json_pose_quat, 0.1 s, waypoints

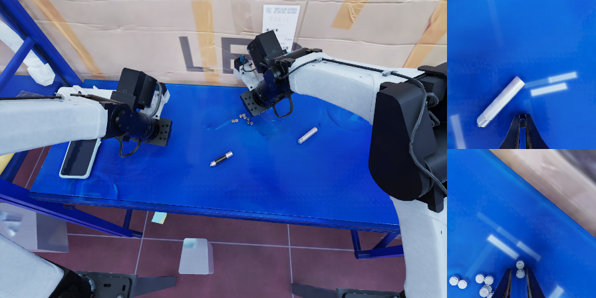R 482 -35 14, 33 25 -91, 60 -80 0, 18. L 383 208 14, 41 -8 -91, -19 -98 0, 8. Camera 60 4 556, 46 6 -89, 6 -100 -4
{"right": {"position": [0.482, -0.035, 0.014], "rotation": [0.069, -0.927, -0.307, -0.202], "gripper": 0.018}, "left": {"position": [0.383, 0.208, 0.014], "rotation": [0.020, 0.972, -0.094, 0.213], "gripper": 0.008}}

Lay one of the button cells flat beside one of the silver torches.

{"right": {"position": [0.483, -0.038, 0.011], "rotation": [0.062, -0.931, -0.300, -0.199]}, "left": {"position": [0.381, 0.209, 0.009], "rotation": [0.023, 0.974, -0.095, 0.206], "gripper": 0.005}}
